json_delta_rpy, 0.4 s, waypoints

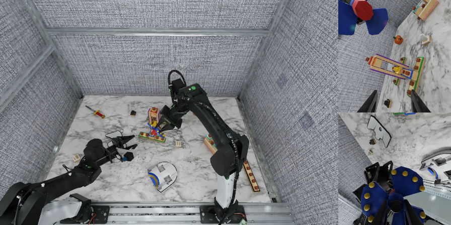R 295 -24 257, -14 64 -76, -37 -74 -56, 23. L 281 106 159, 62 -76 -19, -49 -19 -85, 47. Camera -128 -60 869, 64 -1 -77, 0 -100 1

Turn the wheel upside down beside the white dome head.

{"right": {"position": {"x": 10.1, "y": -1.2, "z": -28.6}, "rotation": {"roll": 10.9, "pitch": 18.0, "yaw": -7.8}, "grip": 0.00}, "left": {"position": {"x": -1.6, "y": -38.4, "z": 23.7}, "rotation": {"roll": 1.3, "pitch": -17.9, "yaw": -10.9}, "grip": 0.49}}
